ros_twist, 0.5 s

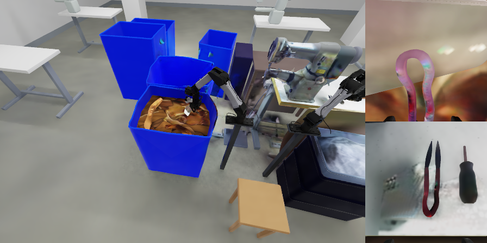R 307 -561 103, 63 2 -78, 0 -100 -2, 59. L 167 591 -96, -2 -3 -100, 89 -45 0, 50. Camera -918 494 951, 65 13 -74, 19 -98 -1

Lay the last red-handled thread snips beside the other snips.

right_twist: {linear: {x: 0.000, y: 0.000, z: 0.000}, angular: {x: 0.00, y: 0.00, z: 0.00}}
right_gripper: {position: 0.060}
left_twist: {linear: {x: 0.000, y: 0.000, z: -0.001}, angular: {x: 0.00, y: 0.01, z: 0.00}}
left_gripper: {position: 0.051}
